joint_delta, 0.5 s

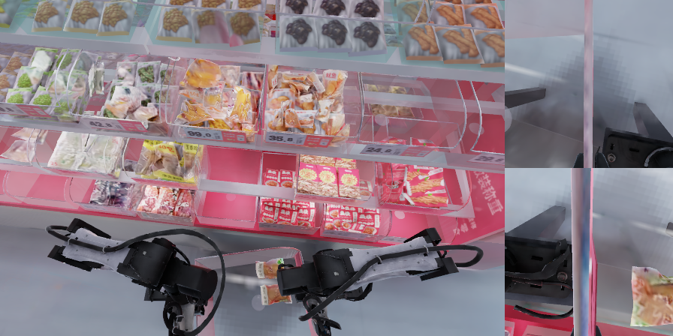R joints 98 54 51 -86 -4 -90, -27 -136 231, -8 2 -100, -14 99 3, 4. L joints -107 39 56 -86 17 65, -79 152 289, -38 -25 -89, -14 97 -21, 4. Camera -113 33 1025, 53 -2 -85, -1 -100 2

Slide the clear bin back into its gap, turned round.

R502508502496503495496 L484468578473504486548
